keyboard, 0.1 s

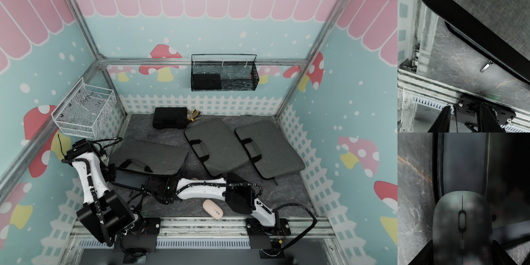R -151 831 298, -25 87 42, 14 -40 91, 57. L -387 725 290, -4 100 -2, 94 4 35, 33. Camera 896, 2 78 63, 100 -2 0

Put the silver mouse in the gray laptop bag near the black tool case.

R> x4 L> x1
